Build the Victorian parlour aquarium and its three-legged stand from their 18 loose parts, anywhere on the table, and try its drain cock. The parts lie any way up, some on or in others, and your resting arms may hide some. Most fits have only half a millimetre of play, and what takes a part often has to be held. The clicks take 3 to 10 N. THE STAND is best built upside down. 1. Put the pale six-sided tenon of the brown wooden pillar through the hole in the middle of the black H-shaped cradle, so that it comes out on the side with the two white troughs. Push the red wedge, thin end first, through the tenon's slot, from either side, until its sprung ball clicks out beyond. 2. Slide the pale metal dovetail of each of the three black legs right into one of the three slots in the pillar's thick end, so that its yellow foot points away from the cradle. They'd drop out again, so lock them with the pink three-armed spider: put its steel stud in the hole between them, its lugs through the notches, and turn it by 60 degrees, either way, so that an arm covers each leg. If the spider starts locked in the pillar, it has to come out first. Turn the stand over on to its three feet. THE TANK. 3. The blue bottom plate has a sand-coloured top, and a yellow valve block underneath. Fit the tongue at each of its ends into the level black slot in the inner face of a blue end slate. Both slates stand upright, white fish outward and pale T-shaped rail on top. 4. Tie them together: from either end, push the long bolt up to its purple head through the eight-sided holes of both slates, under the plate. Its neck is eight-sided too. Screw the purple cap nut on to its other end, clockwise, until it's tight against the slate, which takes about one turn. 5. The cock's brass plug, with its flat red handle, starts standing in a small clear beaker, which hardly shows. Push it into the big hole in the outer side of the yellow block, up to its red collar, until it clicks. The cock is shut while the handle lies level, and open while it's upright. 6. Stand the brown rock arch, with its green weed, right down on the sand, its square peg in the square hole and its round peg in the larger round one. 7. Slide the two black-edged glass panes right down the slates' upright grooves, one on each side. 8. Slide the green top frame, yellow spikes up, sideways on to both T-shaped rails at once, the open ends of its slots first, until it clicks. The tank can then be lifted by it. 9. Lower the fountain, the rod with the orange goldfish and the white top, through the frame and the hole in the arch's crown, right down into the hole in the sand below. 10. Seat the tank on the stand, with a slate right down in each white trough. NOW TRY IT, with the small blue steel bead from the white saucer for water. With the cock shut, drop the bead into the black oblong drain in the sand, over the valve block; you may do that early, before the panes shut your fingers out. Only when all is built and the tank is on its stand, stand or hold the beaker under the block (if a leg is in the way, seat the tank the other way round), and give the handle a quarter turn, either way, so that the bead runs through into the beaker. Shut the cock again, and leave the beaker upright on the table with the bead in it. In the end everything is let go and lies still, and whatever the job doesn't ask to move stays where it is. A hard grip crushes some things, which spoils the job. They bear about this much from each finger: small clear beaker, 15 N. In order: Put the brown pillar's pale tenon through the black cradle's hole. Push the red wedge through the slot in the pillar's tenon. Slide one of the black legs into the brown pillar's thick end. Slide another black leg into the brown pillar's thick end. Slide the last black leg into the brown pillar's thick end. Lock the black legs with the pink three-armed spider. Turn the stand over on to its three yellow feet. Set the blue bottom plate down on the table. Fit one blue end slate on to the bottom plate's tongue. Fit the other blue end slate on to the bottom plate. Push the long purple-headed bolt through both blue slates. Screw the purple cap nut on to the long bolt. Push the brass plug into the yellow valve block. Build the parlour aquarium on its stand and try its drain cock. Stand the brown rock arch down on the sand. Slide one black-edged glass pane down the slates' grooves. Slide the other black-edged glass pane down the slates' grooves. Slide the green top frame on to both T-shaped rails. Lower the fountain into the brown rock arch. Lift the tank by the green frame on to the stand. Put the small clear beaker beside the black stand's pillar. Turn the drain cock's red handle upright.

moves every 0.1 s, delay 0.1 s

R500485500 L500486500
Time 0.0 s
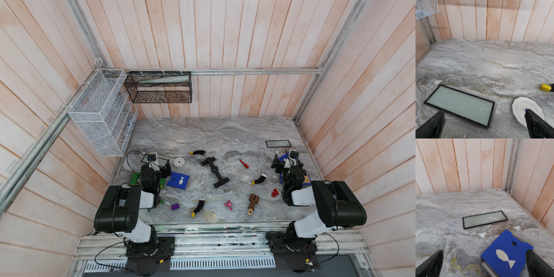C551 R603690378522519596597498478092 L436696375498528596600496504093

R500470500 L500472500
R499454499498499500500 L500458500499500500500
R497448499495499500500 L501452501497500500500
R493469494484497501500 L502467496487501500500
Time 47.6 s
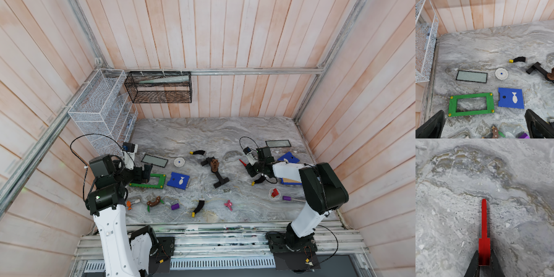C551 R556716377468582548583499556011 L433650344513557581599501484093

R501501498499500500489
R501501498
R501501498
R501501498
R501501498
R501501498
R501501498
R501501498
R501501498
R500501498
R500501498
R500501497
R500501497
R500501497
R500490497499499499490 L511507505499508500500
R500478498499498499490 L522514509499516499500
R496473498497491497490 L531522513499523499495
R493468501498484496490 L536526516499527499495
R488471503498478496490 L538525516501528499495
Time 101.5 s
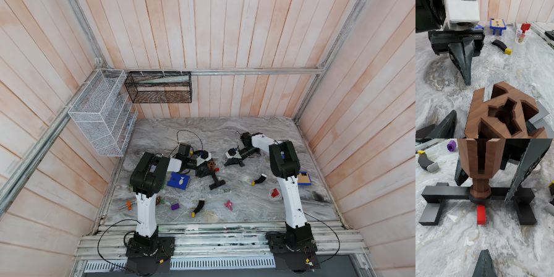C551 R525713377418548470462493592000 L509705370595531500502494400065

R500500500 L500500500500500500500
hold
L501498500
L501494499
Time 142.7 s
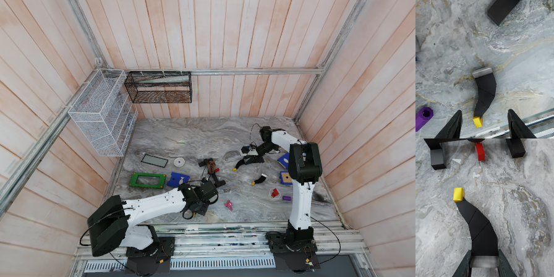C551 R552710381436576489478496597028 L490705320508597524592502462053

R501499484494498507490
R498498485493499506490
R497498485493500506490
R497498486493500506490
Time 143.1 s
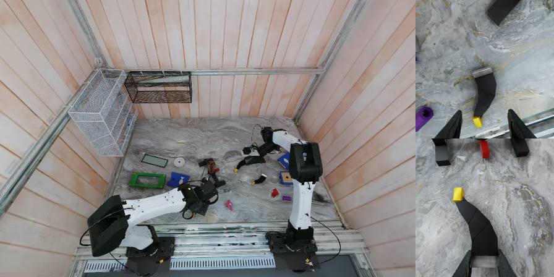C551 R554710380435575488476495597028 L490705320508597524592502462053

R497498486493500506490
R497498486493501506490
R497498486493501506490
R498498487493501505490
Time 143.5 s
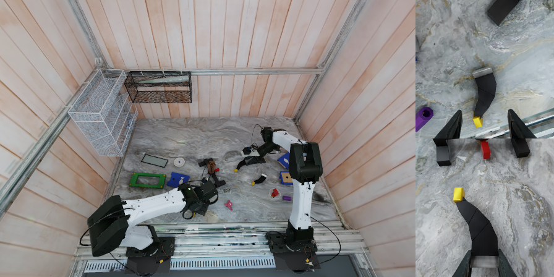C551 R554710380435575487475495597028 L490705320508597524592502462053

R498498488493501505490
R497497488494501505490
R498497488494501505490
R498497488493501505490
R498497488494501505490
R498497488494501505490
R498497488493501505490
R498497488493501505490
R498497488494501505490
R497497488494501505490
R498497488494501505490
R498497488494501505490
R498497488494501505490
R498497488494501505490
R498497488494501505490
R498497490494501505490
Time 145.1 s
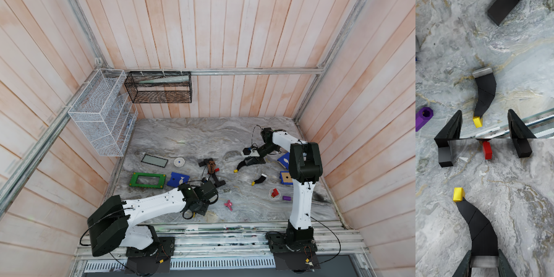C551 R553711379434574486476497597028 L490705320508597524592502462053

R498496493496500504490
R498497496498500502490
R499498497
R499499498
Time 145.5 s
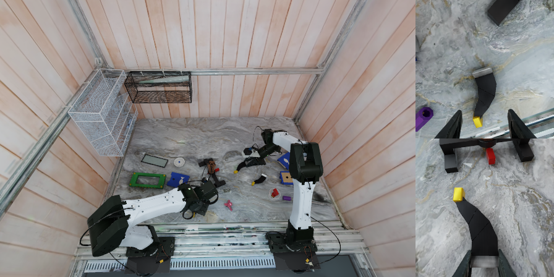C551 R553710377432572484476499597028 L490705320508597524592502462053

R499499498
R499499498
R499499498
R499499498
R499499498
R499503498499500501490
R499507499499500502490
R500510499
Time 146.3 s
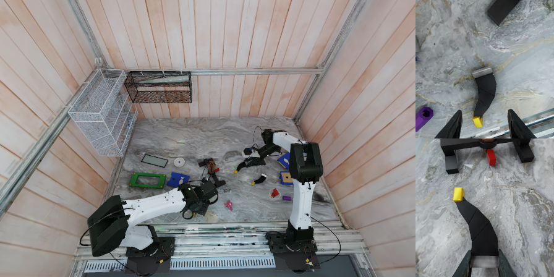C551 R553710377431571484476500597028 L490705320508597524592502462053

R500512501499500502490
R500513502
R501513503500501502490
R501512504
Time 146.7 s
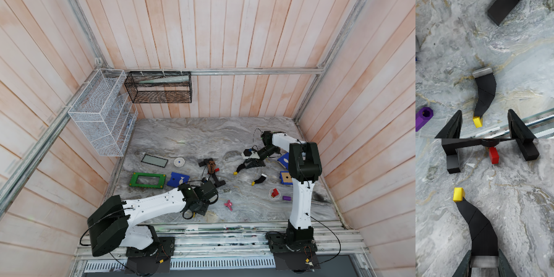C551 R553713376430569482476502597028 L490705320508597524592502462053

R501511504
R500509504
R500506503
R500505503
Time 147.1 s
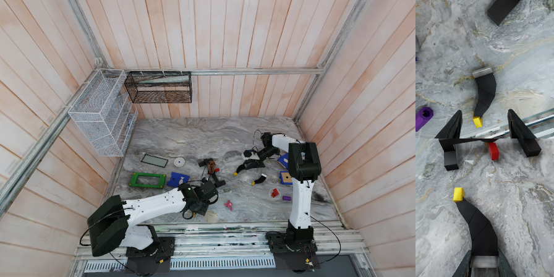C551 R553715376430569482477502597028 L490705320508597524592502462053

R500504503
R501504503
R501504503
R501504503
R501504503
R500504503
R500504503
R501503503
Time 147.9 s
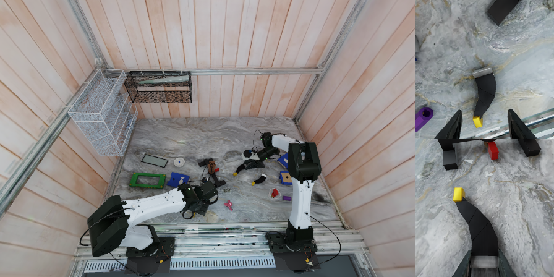C551 R553715376430569482477501597028 L490705320508597524592502462053

R501502503
R501502502
R500502502
R500502502
R500502502
R500502502
R500502502
R500502502
R500501501
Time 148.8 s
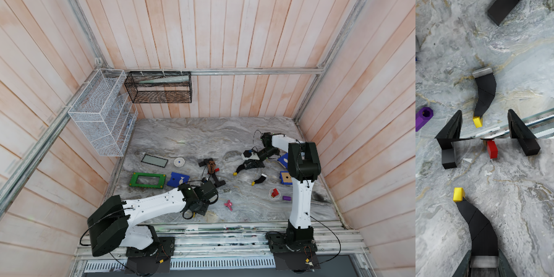C551 R553715377430569483477501597028 L490705320508597524592502462053

hold
hold
hold
R501500501500500501514
R501500501500500501514
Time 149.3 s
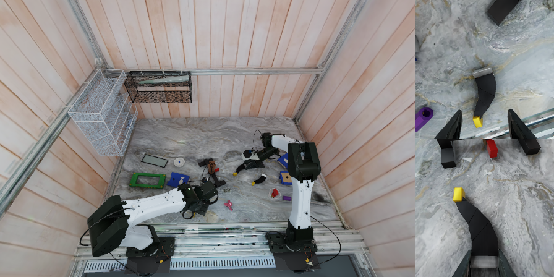C551 R553715377429569483477501597029 L490705320508597524592502462053

R501500500500500500511
hold
hold
hold
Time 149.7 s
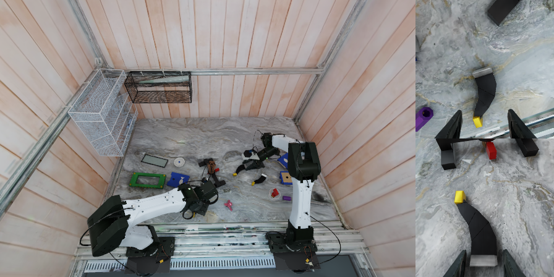C551 R553715377429568483477500597041 L490705320508597524592502462053

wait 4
R505497501
R509493502
R515487504
R520482506
R521480504497501497500
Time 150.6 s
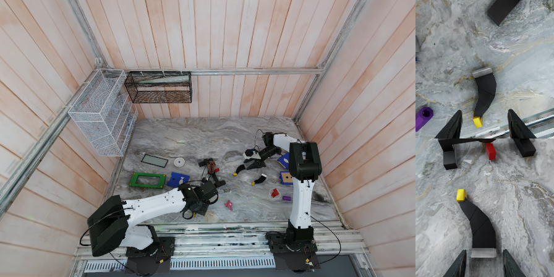C551 R556712378428568484478500598041 L490705320508597524592502462053

R520480501493503494500
R512487496487505489500
R504493493483508486500
R499499491480511483500
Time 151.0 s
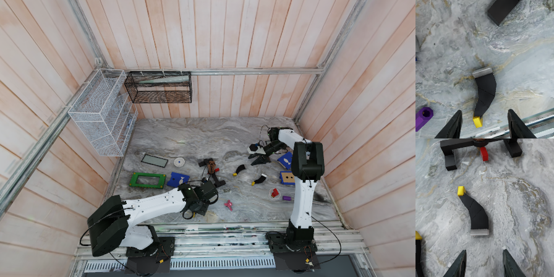C551 R560707380430570484482504598041 L490705320508597524592502462053

R497501491479513482500
R495501492479514481500
R495501494480515480500
R497501494481516479500
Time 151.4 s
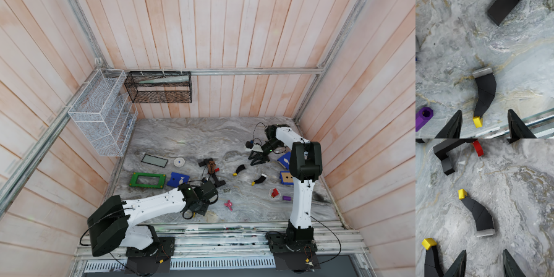C551 R559706379440577478498525597041 L490705320508597524592502462053

R498502494482517479500
R498502494484517479500
R498502495485517479500
R498501496487517480500
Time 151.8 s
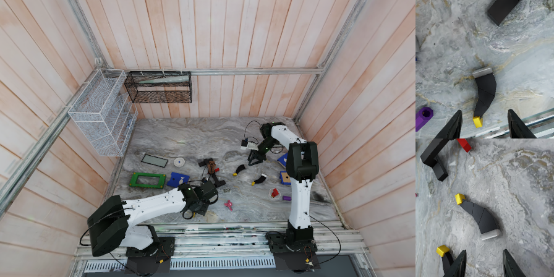C551 R557706378449582475515538591041 L490705320508597524592502462053

R498500497489516480500
R499501497490517480500
R499500497491517480500
R498500498492517480500
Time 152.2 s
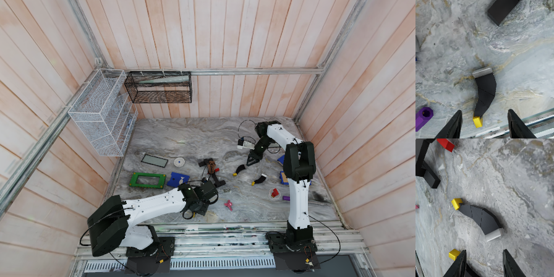C551 R556706376460587473538543582041 L490705320508597524592502462053

R498499498493517480500
R498499499494518480500
R499500499494519480500
R499500499495519480500
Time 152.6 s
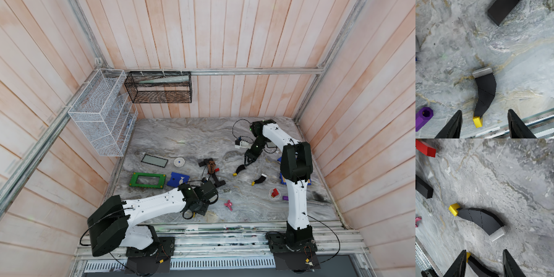C551 R554706376469591472555541572041 L490705320508597524592502462053

R499500500497520480500
R498499499498520480500
R498499499499521479500
R498497501501522479500
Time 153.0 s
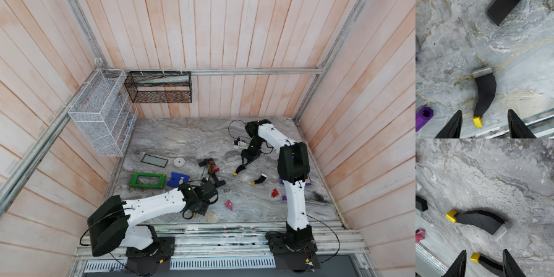C551 R552706374481594472576532556041 L490705320508597524592502462053

R498496502502523479500
R498495503504523480505
R498495503505524480505
R498495503506524480500
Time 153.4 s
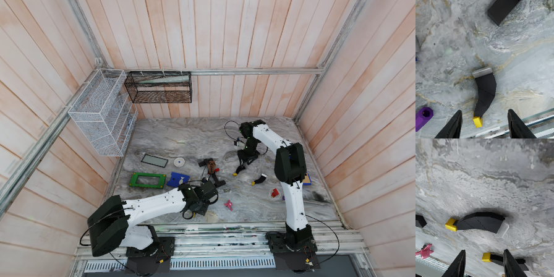C551 R551706373491596474589520541044 L490705320508597524592502462053

R498493503508524480500
R498492504509524481500
R498492505511524482500
R498491506512525482500
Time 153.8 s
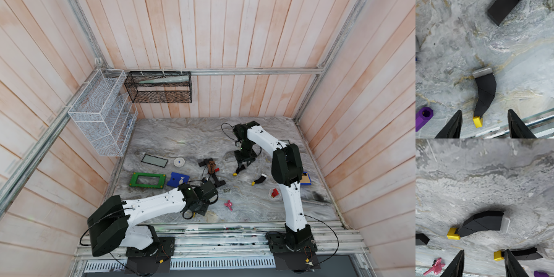C551 R549706372503597478598501519045 L490705320508597524592502462052

R498490506514525483500
R498489506515525484500
R498489507516524484500
R498488507518524485500
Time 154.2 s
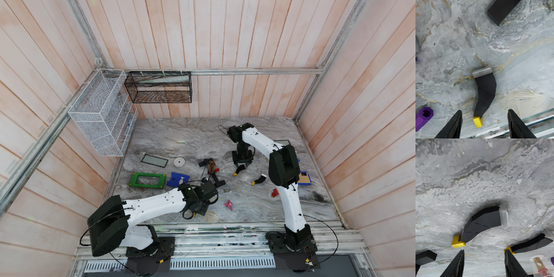C551 R547706371514598482599486496045 L490705320508597524592502462052

R498488508519524486500
R498488508521524487500
R498487508522524488500
R498485508523524488500
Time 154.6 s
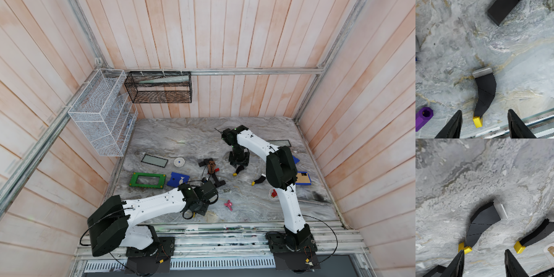C551 R545708370523597489593474473045 L490705320508597524592502462052

R497482510525524490500
R497480510526524491500
R498480510527524492500
R498479510528523493500
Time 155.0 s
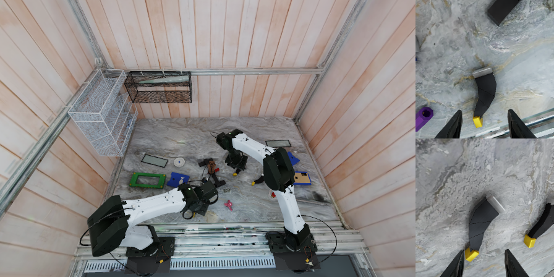C551 R543708369531595496583471453045 L490705320508597524592502462052

R497479511529523493500
R497478511530523494500
R497478512530522495500
R498479511530522497500
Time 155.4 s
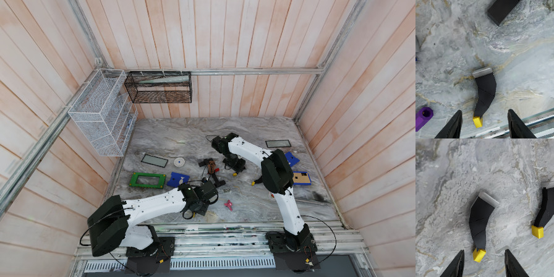C551 R541707368538592506567477430045 L490705320508597524592502462052

R498479512531521498500
R501483514527516498500
R503485516522511499500
R504487517518506499500
